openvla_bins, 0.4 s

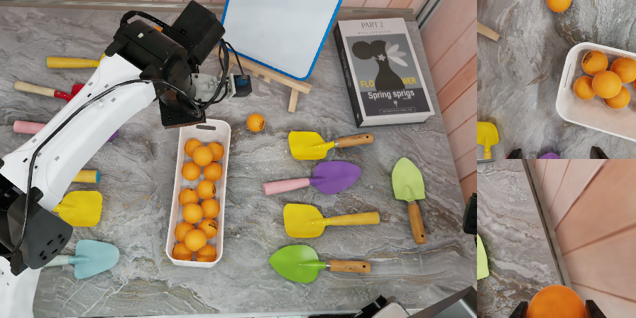R 465 85 820, 26 -23 94, 96 15 -23, 39. L -89 -93 770, 6 14 99, 14 98 -14, 50. Camera 856, 9 -39 -92

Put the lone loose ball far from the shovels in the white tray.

43 114 113 93 118 61 97 101 59 164 176 137 48 148
